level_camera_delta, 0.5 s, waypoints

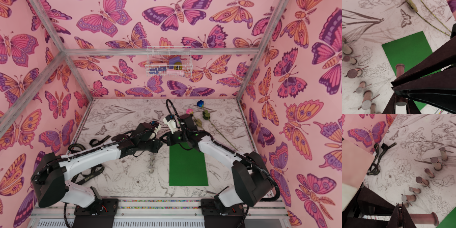R -53 706 410, -82 53 22, 55 61 57, 5. L -61 727 388, 53 75 39, 83 -36 -43, 13. Camera 882, 0 78 63, 100 1 0

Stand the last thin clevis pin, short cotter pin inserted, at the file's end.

R501508492494499500514 L500500500501499500487
